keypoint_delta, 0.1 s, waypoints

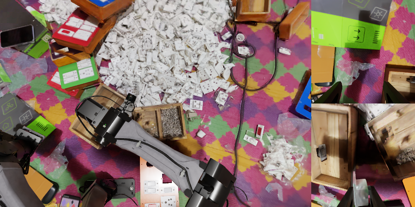R -135 637 80, -15 98 14, 90 19 -39, 26. L -417 591 10, -35 93 15, 45 3 89, 65. Camera 769, 0 97 25, 100 0 0

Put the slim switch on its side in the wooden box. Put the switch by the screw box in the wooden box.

R425529493526505497478496514 L478477467496495506497500515
